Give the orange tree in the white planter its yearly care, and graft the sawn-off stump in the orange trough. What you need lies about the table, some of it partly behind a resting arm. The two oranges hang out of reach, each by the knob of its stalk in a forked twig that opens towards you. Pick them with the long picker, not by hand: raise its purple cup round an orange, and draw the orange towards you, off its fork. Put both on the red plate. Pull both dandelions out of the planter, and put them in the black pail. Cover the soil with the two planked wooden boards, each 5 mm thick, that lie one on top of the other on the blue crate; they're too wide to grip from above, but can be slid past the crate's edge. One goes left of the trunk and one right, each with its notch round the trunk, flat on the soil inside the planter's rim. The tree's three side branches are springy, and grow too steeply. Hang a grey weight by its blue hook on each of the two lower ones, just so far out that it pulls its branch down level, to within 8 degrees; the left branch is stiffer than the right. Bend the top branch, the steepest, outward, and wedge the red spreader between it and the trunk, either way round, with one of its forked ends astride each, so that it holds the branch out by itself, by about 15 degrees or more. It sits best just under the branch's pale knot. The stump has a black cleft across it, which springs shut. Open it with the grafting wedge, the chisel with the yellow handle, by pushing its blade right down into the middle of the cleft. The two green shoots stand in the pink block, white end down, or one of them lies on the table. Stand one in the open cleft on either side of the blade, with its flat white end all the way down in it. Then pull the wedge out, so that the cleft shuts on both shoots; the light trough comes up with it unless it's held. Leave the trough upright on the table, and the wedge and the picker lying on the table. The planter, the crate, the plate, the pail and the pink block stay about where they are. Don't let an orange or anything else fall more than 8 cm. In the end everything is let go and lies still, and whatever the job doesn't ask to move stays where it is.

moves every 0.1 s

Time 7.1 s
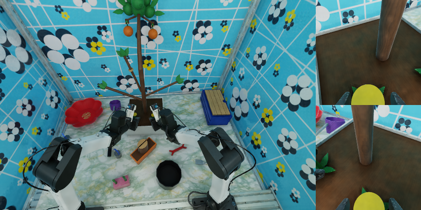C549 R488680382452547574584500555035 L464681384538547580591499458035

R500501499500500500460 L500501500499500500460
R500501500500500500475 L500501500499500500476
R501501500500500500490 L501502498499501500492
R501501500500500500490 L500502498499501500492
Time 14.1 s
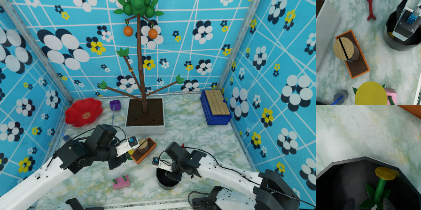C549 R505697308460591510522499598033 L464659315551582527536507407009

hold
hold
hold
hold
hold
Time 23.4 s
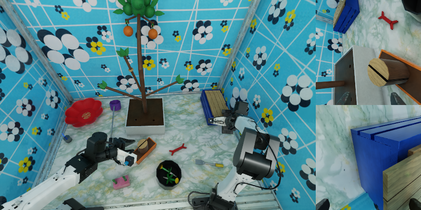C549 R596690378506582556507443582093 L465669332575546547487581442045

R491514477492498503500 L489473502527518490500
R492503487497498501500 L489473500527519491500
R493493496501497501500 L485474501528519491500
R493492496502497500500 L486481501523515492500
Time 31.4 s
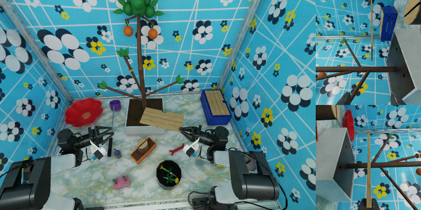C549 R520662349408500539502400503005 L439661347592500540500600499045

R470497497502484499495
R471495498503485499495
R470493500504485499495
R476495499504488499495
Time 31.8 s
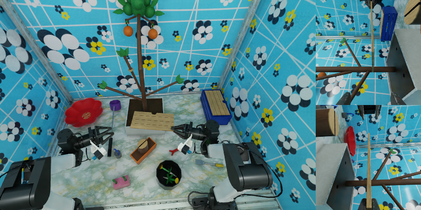C549 R511661350403500525501400504005 L439661347592500540500600499045

R482496499504491500495
R485496499504492500495
R486495499504492500495
R488492499505493500495
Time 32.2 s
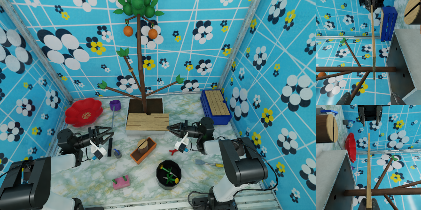C549 R506661351402500518500400504005 L439661347592500540500600499045

R490493499505493500495
R492495498504494500495
R492496498504495500495
R492495498504495500495
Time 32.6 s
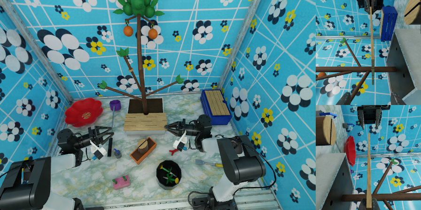C549 R503661351401501514500400504005 L439661347592500540500600499045

R491494499505495500495
R494495499505496500495
R497496498504497501495
R499497497504497501495
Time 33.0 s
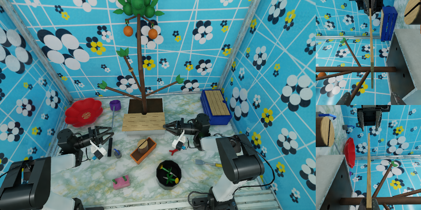C549 R501661352401501512500400503005 L439661347592500540500600499045

R499496497504497501495
R500494496504497501495
R500492496505498501495
R500493497504498501495
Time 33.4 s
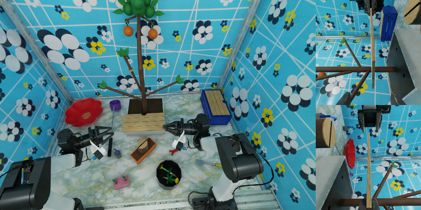C549 R501661351401500511500400502005 L439661347592500540500600499045

R500494498504499501495
R500495499
R500497500
R500498500
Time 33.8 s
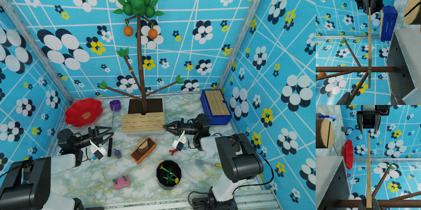C549 R501660351400499510501400499005 L439661347592500540500600499045

hold
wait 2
L507501498500507500500
L515501496500513500500
L524501500500517500500
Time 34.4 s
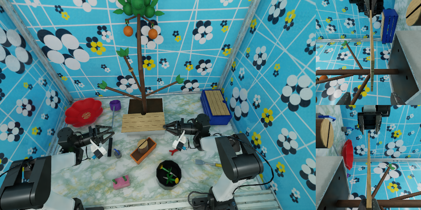C549 R501660351400499510501400499005 L441659348594500535500600502045

L529504502499518500500
L522505502498514500500
L517505503497507500500
L514505504497503500500
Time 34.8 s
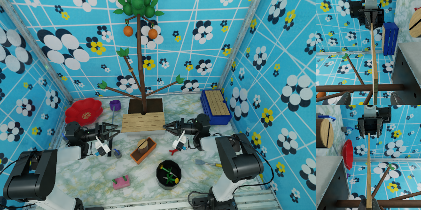C549 R501659351400499510501400499005 L448659348598500522500600503045

L515506506496501500500
L512507507497500500500
L509508507497498500500
L508509507496498500500
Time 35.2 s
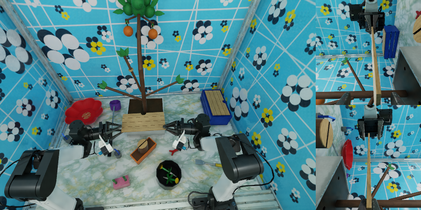C549 R501659350400499510501400499005 L452658348598500520499600504045

L509509506496499500500
L509508505496500500500
L508508505497500500500
L507509505497500500500
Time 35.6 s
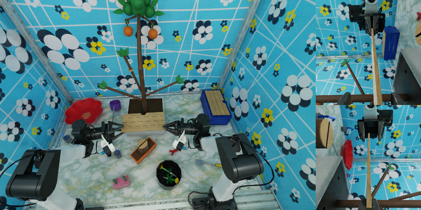C549 R501659350400499510501400499005 L455658349598500519499600503045

L505509505497499500500
L503508504497499500500
L501507504497499500500
L501508504497499500500
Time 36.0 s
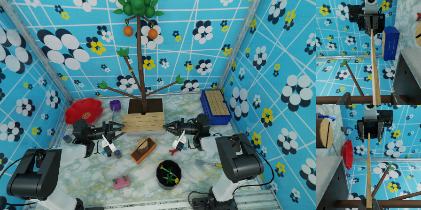C549 R501659350400499510501400499005 L455658349598500519499600503045

L501508504497499500500
L501508504
L501506503498499500460
L500503502499499500460
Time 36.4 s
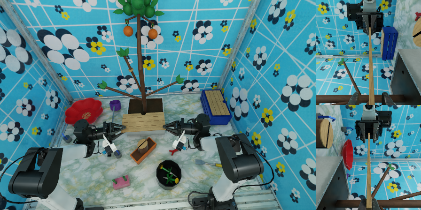C549 R501659350400499510501400499005 L456660350598501520499600501015

L500501501499500500475
L500501500500500500495
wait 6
R500500500500500500535
R500500500500500500535
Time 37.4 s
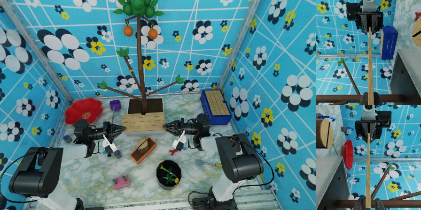C549 R501659350400499510501400499025 L456661350598501520499600500005

R500500500500500500525
L500497499
L500497499
L500497499
R515501501499505500500 L500497499
R530500501499510500500 L500497499
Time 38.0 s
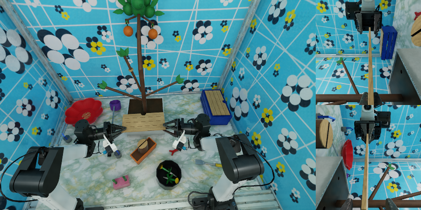C549 R502659350401499511501400499038 L456661350598501520499600500005

R541500500491512501500 L500497499
R546500501484513502500 L500497499
R535500502477509504516 L500497499
R525502501472506505516 L500497499
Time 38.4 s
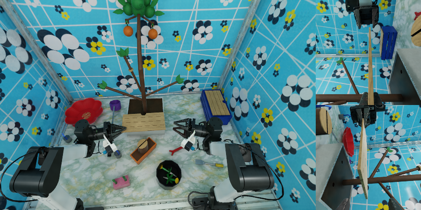C549 R515657351403499525504401510049 L456661350598501520499600500005

R519503502469504506509 L500498499
R518504502467503506500 L500498499
R519505502465503507500 L500498499
R519505502464503507500 L500498499
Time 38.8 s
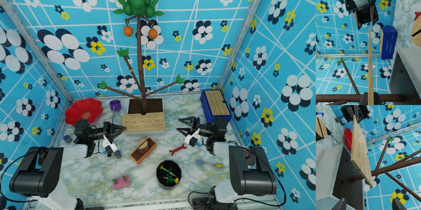C549 R520656352404500529511407535053 L456661350598501520499600500005

R519504503465504507500 L505497506501491499496
R519503503465504507500 L510496512502483498496
R518502504466504507500 L517498514501476497496
R518502505466503508500 L519501515499471496496
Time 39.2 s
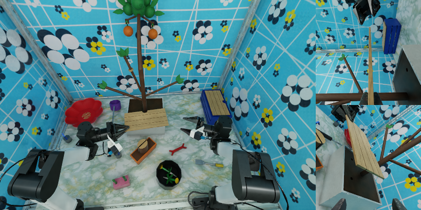C549 R526656353406502534520421559053 L461659351595499531500600503005

R518502504466503508500 L520502513498468496496
R519503503466503508500 L519500511499465495496
R518502502466503508500 L518499509500464495496
R518502500466503508500 L516498508501463495496
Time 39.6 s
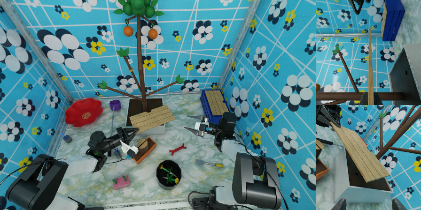C549 R531654356408506538528441576053 L473662349585500553500600500005

R517503499465503509500 L515497510501461495496
R517503497465503509500 L514495511501460495496
R516503496466502510500 L513493514502461495496
R516501495466502510500 L513494519502461495496
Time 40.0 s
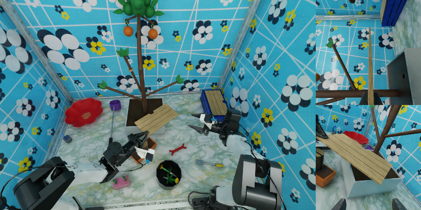C549 R537653357410511541536467587053 L484663346566502575499600499005

R516499495470502510500 L514495527502462496496
R516498497472502509500 L516495528502464497496
R515500499476501509500 L515497530501466498496
R514500501480501508500 L515500530500467499496
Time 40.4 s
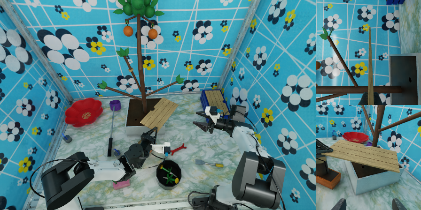C549 R542650359411515542541487590053 L495662353542500591499600501005

R510502500485501508500 L516504530499468500496
R507502499489500507500 L518507528498469501496
R505502498493500506500 L519509528498470502496
R504501499495500505500 L519511527497471503496
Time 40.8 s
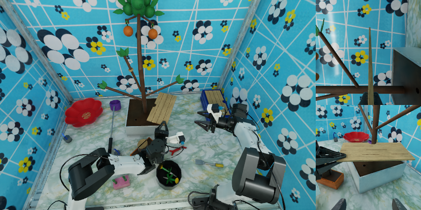C549 R543650359411517542542495591053 L505661361517499599500600501005

R504501499496500505500 L516512531496474502496
R503501499496499505500 L513513533496476501496
R503501499496499505500 L504515530496480501496
R503501499497499505500 L497518525495484501496
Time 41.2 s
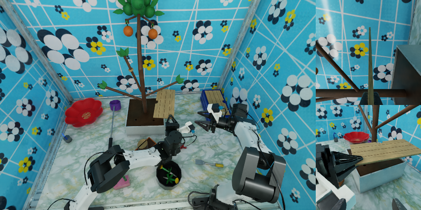C549 R544650359411517542542497591053 L513660370497500600500600500005

R502501499498499504500 L489524522495487500496
R501499498499499503500 L484526524496488496496
R500498498 L482531519496491497496
R500498499 L483533513496494498496
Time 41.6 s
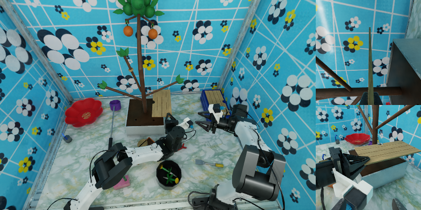C549 R544651359410515541542500591053 L509664375488504599502600496005

L486531507497497499496
L490528504497498500496
L490529503497499501496
L490525503
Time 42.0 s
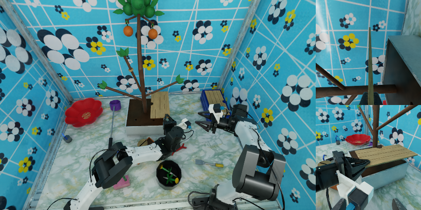C549 R544650359410514541541499591053 L507668376487506599501600494005

L489525503
L490523504498498500496
L492517504
L492516504
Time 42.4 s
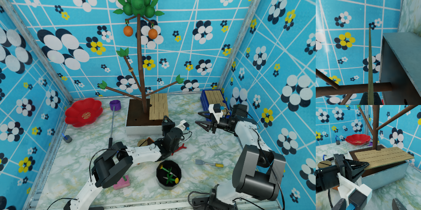C549 R544650359410514541541499591053 L506671376486508599500600492005

L491518503
L491518503
L492516503
L494512504
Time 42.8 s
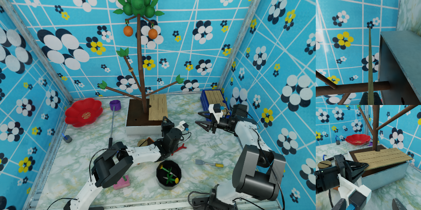C549 R544650359410514541541499591053 L505672376486508599500600492005

L495512504
L495511503
L497511502
L499509501
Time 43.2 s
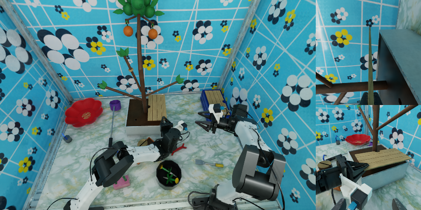C549 R544650359410514541541499591053 L503675376485508598501600492005

L501505500
hold
hold
hold
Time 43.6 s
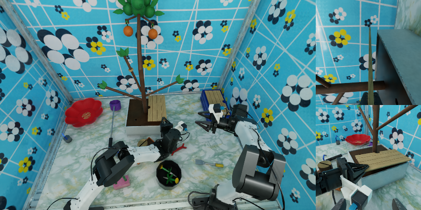C549 R544650359410514541541499591053 L503676377485508598501600492005

L500500500
L499501500
L497502499
L494504499
L493504499499500500496
L492502500
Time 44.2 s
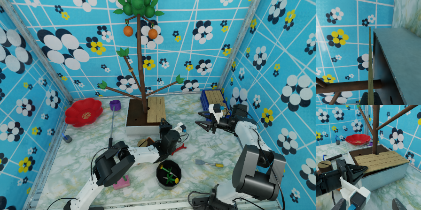C549 R544650359410514541541499591053 L502678376485509598500600491005

L492499500
L491498500
L492496500500500498496
L492496500
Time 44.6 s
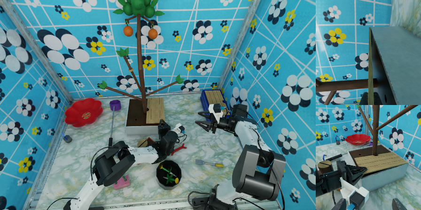C549 R544650359410514541541499591053 L501681376486509599502600491005

L493497500
L493499500
L493499500498499503496
L493500500498498504496
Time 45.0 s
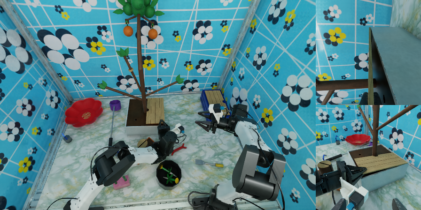C549 R544650359410514541541499591053 L501681376486509599504600491005

L494501500498498504496
L493501500498498504496
L493501500498498504496
L493501500498498504496
L493501500498498504496
L493501500498498504496
L494501500498498504496
L494501500498498504496
L494501500498498504496
L494501500498499504496
L495501500498499504496
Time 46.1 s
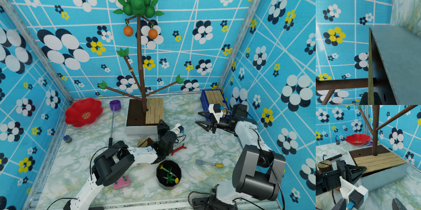C549 R544650359410514541541499591053 L500681376486510599503600491005

L497502500499499503496
L499502500
L499503500
L499503500
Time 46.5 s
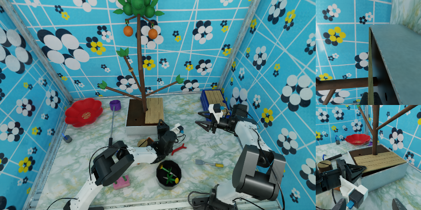C549 R544650359410514541541499591053 L499680376485510598502600490005

L499503500
L499503500
L499502500
L499503500
L499503500
L499502500
L499502500
L499502500
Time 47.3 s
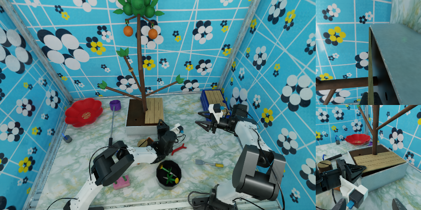C549 R544650359410514541541499591053 L499681376484510598500599490005

L500502500
L503498500501501497496
L503499500501501497496
L503499500501501497496
L503499500
L503499500
L503499500
L502499500
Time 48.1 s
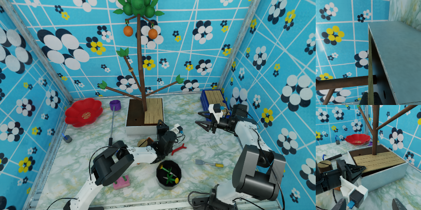C549 R544650359410514541541499591053 L498681376484510598499599489005

L502499500
L502499500
L502499500
L502499500
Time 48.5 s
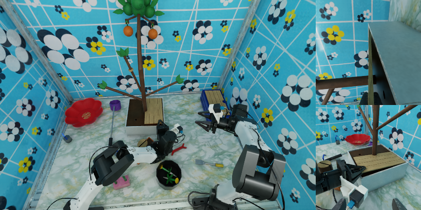C549 R544650359410514541541499591053 L498682376484511598500599489005

L502498500
L502499500
L502498500
L502498500
L502498500
L502498500
L502498500
L502498500
L502499500
hold
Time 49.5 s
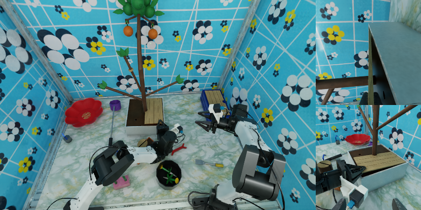C549 R544650359410514541541499591053 L498681376484510598501599490005

hold
hold
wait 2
L500497500499500501530
L500493500499500502530
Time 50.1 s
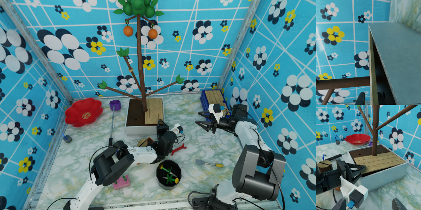C549 R544650359410514541541499591053 L499680376484509598502600491023

L497504497491499503521
L493522494480500508500
L492523493472501509500
L491523491467502509500
